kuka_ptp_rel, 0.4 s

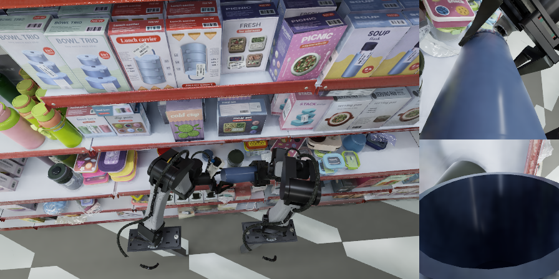R joints -14 97 29 -7 -31 77, 267 -205 164, 33 45 -83, -93 2 -36, 75. L joints -35 126 29 69 45 -4, 242 -83 194, 11 -94 -33, -89 -24 40, 93. Camera -119 -1 1181, 50 -1 -87, -5 -100 -2

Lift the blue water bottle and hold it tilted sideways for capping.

R: PTP_REL {A1 0.01, A2 0.04, A3 0.03, A4 -0.11, A5 -0.01, A6 0.24}
R: GRIP(53.9)
L: PTP_REL {A1 0.04, A2 0.04, A3 0.18, A4 -0.12, A5 0.02, A6 0.02}
